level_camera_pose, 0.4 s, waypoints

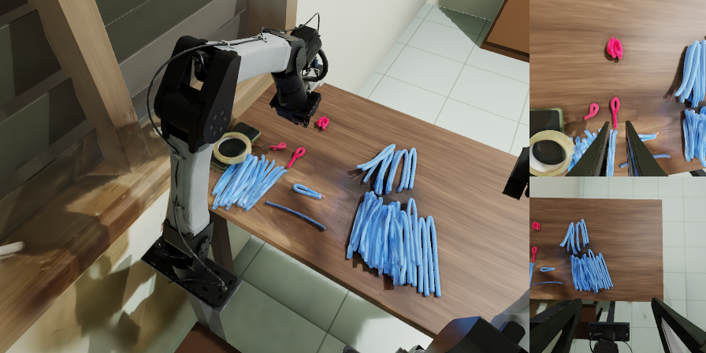R 399 427 292, 24 88 41, 85 1 -52, 92. L 92 627 659, 28 94 18, 83 -14 -55, 21. Camera 734, 0 79 62, 100 0 0
R600607323524588541585501448092 L523657415528594518583486445021

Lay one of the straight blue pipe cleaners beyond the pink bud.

L508659390543590506575468443020
